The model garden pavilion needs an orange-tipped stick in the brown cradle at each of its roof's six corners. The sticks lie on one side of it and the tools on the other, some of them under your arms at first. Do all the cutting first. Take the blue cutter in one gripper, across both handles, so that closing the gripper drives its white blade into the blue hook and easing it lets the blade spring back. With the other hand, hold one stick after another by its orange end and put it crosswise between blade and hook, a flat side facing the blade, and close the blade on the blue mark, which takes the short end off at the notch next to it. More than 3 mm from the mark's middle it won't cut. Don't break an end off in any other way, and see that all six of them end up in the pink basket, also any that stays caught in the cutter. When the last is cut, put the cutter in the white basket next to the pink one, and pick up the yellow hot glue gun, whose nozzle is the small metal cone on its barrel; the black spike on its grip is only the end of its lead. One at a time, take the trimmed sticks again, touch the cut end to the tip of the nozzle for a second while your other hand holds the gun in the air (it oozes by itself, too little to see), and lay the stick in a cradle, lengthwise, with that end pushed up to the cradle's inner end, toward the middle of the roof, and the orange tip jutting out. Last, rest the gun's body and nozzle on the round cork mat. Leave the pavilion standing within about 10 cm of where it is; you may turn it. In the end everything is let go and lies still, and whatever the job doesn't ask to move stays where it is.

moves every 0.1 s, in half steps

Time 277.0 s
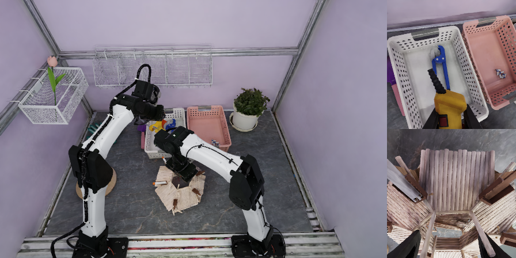C550 R486689342501600499575499434072 L462667411531581550595479475029

hold
hold
hold
hold
hold
R500490500
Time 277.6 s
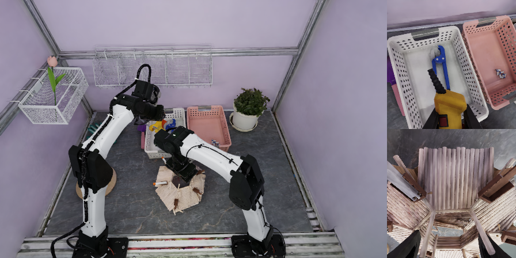C550 R485689342500600499575499434072 L462667411531581550595479475029

R500482500
R500470500
R504466496
R507460493499498499500
R511456492499500499500
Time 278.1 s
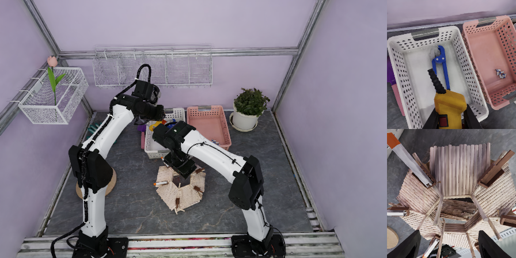C550 R483681343496600502575505434072 L462667411531581550595479475029

R516446490504496504500
R520440489507494507500
R543434489511484509500
R558414493520474514500
R578418508524462513500
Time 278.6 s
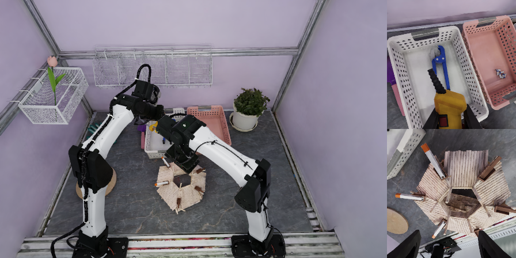C550 R486669345487599510578517440072 L462667411531581550595479475029

R588438518525456509500
R588468523525450500500
R582488526525446495500
R579492523528444492500
R579490523531442492500
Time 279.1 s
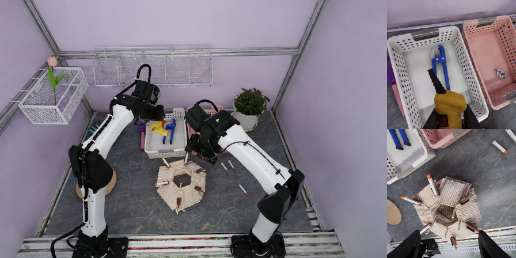C550 R504663350481596521589526463072 L462667411531581550595479475029

R578492522534442492500
R576494520535442490500
R569506519535442488500
R566512519534442486500
R561524519533442485500
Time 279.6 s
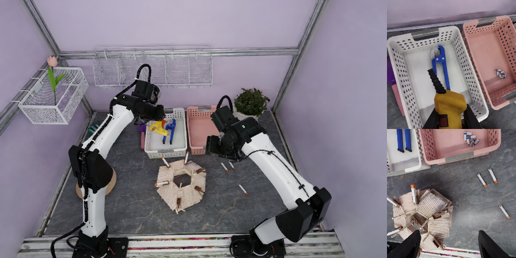C550 R521665355481592533597523494072 L462667411531581550595479475029

R556530520534442486500
R547542519533442488500
R541550519533442490500
R530558521531444492500
R522562523531446495500
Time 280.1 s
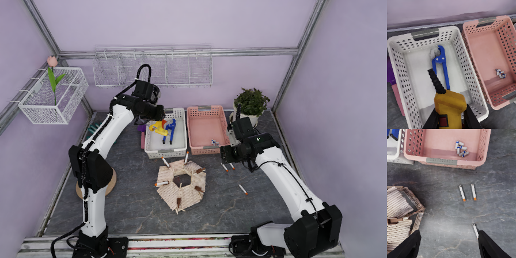C550 R535677358481589540597511522072 L462667411531581550595479475029

R506542520525456497500
R501542521527460499500
R500546525528462500500
R501552518523466500500
R498558521520472500500
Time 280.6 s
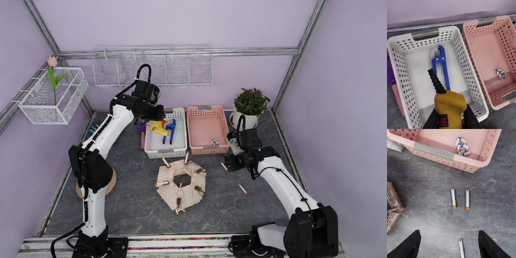C550 R540689360478587544592505538072 L462667411531581550595479475029

R488560528520476503500
R487570530517478503500
R487556524513482504500
R484544521511486506500
R481532518513488507500
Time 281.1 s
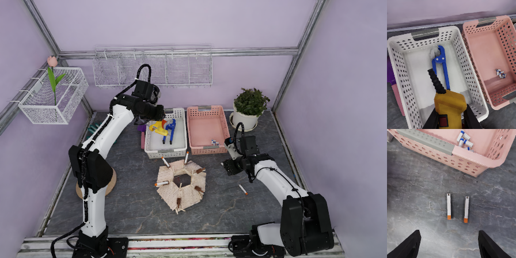C550 R540702365476585547589500546072 L462667411531581550595479475029

R482536513508490509500
R483538506504492507500
R484530504504492507500
R486524503504492507500
R486522500503492506500
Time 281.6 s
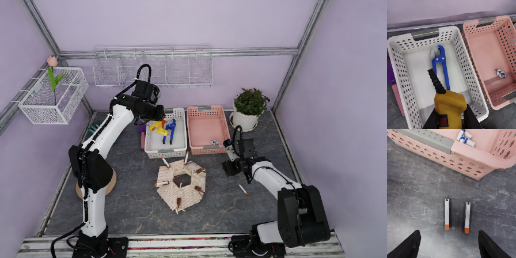C550 R540707367475583549589499546072 L462667411531581550595479475029

R486524497501492507500
R487526493500492506500
R486528491500492506500
R487520490500494506500
R487514490500494506500
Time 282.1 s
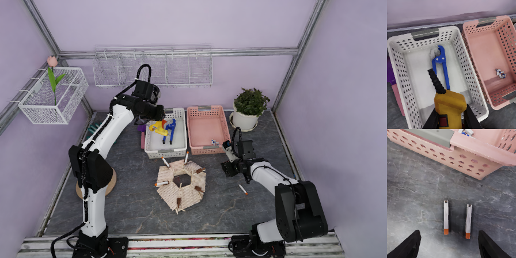C550 R540710368475583549588499547072 L462667411531581550595479475029

R487508490501494507500
R489508489500494506500
R489510489499494507500
R487510487499494507500
R489508489500494506500
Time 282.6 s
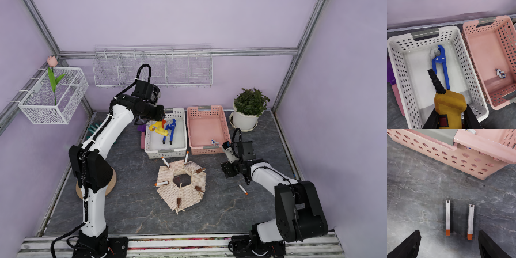C550 R539711367473583549588500547072 L462667411531581550595479475029

R492504494500494503500
R496498499
R497494503
R499496501
R500496503
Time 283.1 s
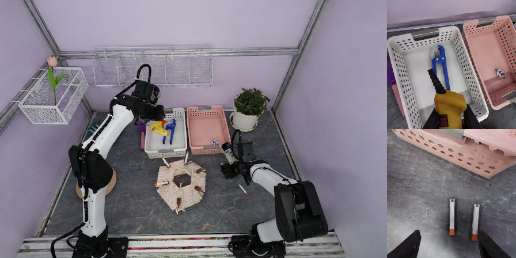C550 R538712366471583548587502549072 L462667411531581550595479475029

R501496501
R501496501
R501496501
R501496501
R501496501
R500496503
hold
hold
hold
R501496501
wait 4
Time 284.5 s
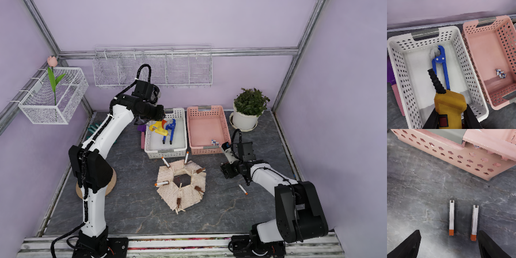C550 R538711366471582549587501550072 L462667411531581550595479475029

hold
hold
R501502499500502500461
R500502500500502500461
R501502499500502500480
hold
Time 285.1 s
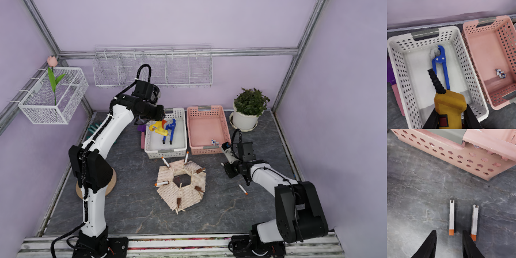C550 R538711366471582549587501550033 L462667411531581550595479475029

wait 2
R503518497500502500495
R504534496499502501495
R504544496
R504550496
R501546499
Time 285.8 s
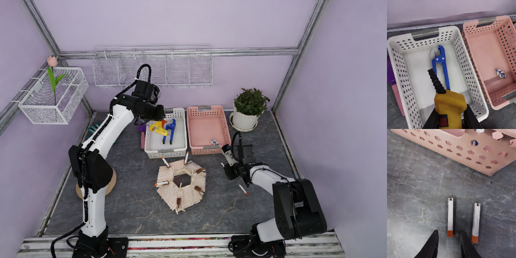C550 R539716366472582549587501549029 L462667411531581550595479475029

R499540501
R499528501
R497520500
R499516496
R500518494
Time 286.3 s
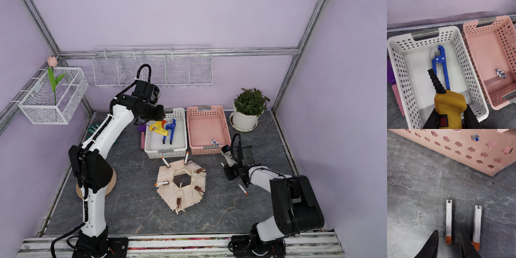C550 R538718367472581550587500549029 L462667411531581550595479475029

R500518492
R500520492
R500516492
R497510494497500500472
R497504497499500501472
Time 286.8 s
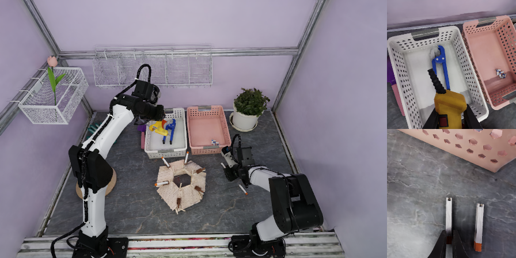C550 R539719367472582550587501549008 L462667411531581550595479475029

R497504497497500500490
R500504497497500500495
R499504496497500500495
R499504496497500500495
R499482496 L506500497
R500462497 L511500494500502500490
R499436496499498499495 L526500489500506500490
R496410496 L535500485500508500490
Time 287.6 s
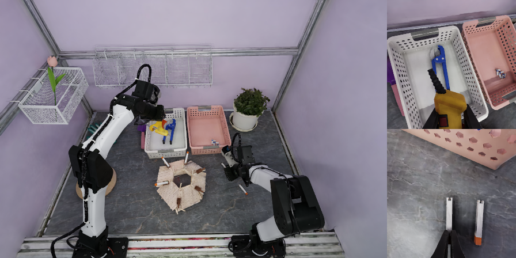C550 R539716365472584547588502548006 L463667411531581550594479475029

R489392497507494499495 L548500478500512500490
R480390491509492497495 L553500474500512500490
R476396481507490496495 L551498475500512500490
R485428481503492494495 L534500483500508500490
R489426483504494493495 L533498482500508500490
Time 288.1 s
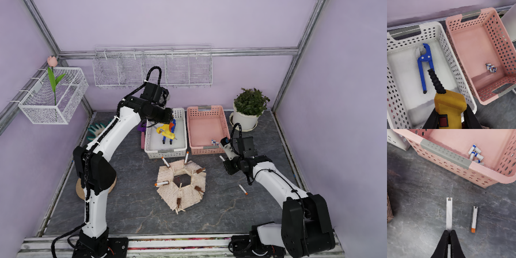C550 R535699365469582549585501552006 L473667406535581548592479468029

R487420482504492493495 L536498479500508500490
R480400483509490494495 L547498473500510500490
R486410489511492494495 L541498476500510500490
R489412486510494493495 L543498475500510500490
R489414480507492493495 L540498475500510500490
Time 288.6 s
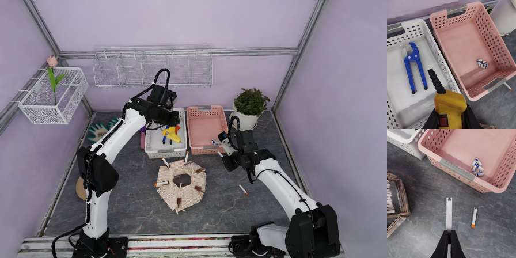C550 R531687362468582548583499556006 L480667402538581545590479462029

R483400480509492492495 L544498471500510500490
R489412486511494494495 L536498476500508500490
R482416476511492494495 L537498475500510500490
R479422467510492493495 L537498475500510500490
R468410464510490493495 L538498473500510500490
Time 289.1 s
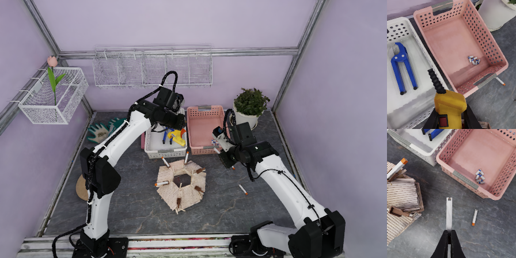C550 R526674359467581548578495562006 L488667397541581543587479456029

R459436459514490494495 L538498471500510500490
R455470454514494494495 L536498473500508500490
R459500453511496494495 L527500479499506501490
R473506467509500494495 L519500485
R477496491511504497495 L511500489499504501490
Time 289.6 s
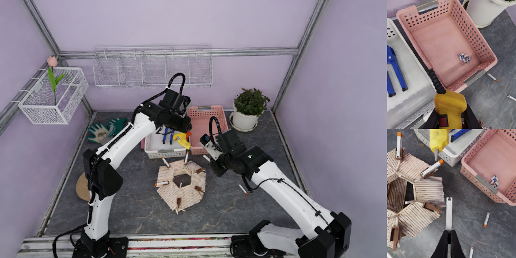C550 R516672350465582546572492569006 L494666393543580541585479451029

R475486505514506500495 L509504492
R473484510514506503495 L506504492
R474488511511506503495 L509504492
R480488511510506501495 L507504490
R489486511510504501495 L506504492
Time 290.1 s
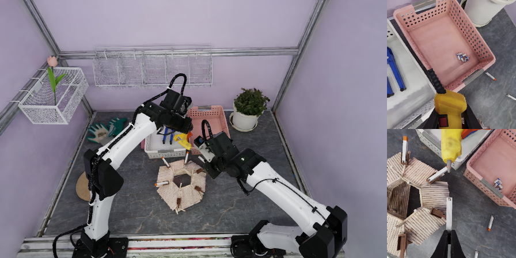C550 R511673349466581547572490569006 L495666392544580540584479451029

R489482514511504503495 L503504494
R487480515511504503495 L501504496
R481480515511502503495 L501504496
R480478517511502503495 L501504496
R486472517511502503495 L503502497
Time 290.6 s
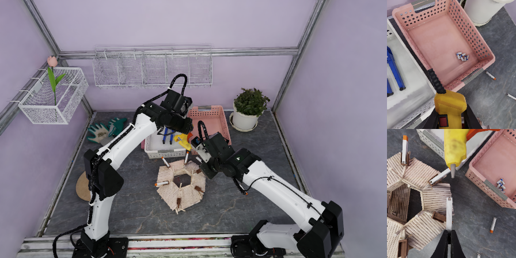C550 R508675350467582547572490569006 L495666391543581540584479450029

R490468515513504504495
R493464516514504506495
R493462513514502506495
R494462514514502506495
R494464511513502504495
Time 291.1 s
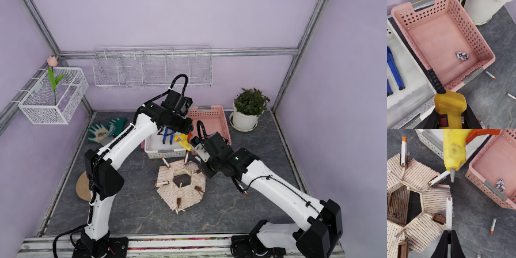C550 R508675350467581548573489568006 L496666391543581540584479451029

R494468511513502504495
R497476506508502503495
R501486504506500503495
R503490500
R503494500
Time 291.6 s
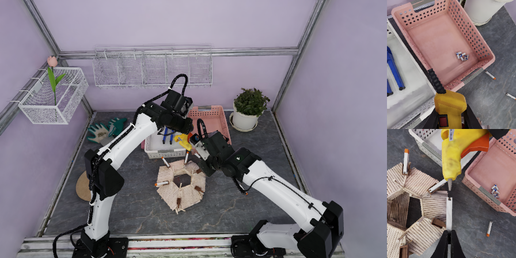C550 R507671352466578552573487567006 L496666391543581540584479451029

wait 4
L504500496500502500490
R500504500500500500495 L509500492
L509500492
L510500490500504500490
R501504499 L509500492
